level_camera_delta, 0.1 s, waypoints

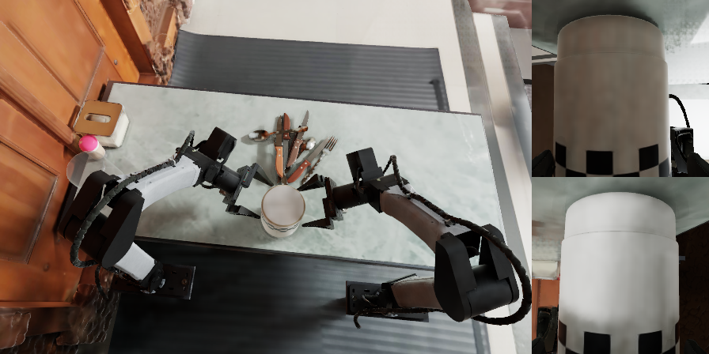R 108 788 231, -87 49 -9, 11 1 -99, 93. L 2 791 252, 81 50 -31, 37 -3 93, 92. Camera 897, 1 93 37, 100 -1 0

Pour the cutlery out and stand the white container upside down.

R530475500497498499501 L470470505495500501501
